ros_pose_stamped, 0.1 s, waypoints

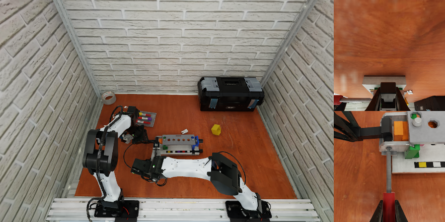R 211 128 63, 62 2 -79, 2 -100 -1, 16. L 328 194 61, 0 -42 -91, 100 2 -1, 19. Camera -118 80 895, 62 0 -78, 0 -100 1
right_pose: {position: {x: 0.2108, y: 0.1280, z: 0.0629}, orientation: {x: -0.945, y: -0.007, z: -0.326, w: 0.006}}
right_gripper: {position: 0.0156}
left_pose: {position: {x: 0.3282, y: 0.1937, z: 0.0613}, orientation: {x: 0.681, y: 0.699, z: -0.155, w: 0.152}}
left_gripper: {position: 0.0193}

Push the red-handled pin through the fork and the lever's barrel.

right_pose: {position: {x: 0.2204, y: 0.1293, z: 0.0634}, orientation: {x: -0.948, y: -0.005, z: -0.318, w: 0.006}}
right_gripper: {position: 0.0000}
left_pose: {position: {x: 0.3276, y: 0.1940, z: 0.0616}, orientation: {x: 0.683, y: 0.698, z: -0.156, w: 0.150}}
left_gripper: {position: 0.0000}
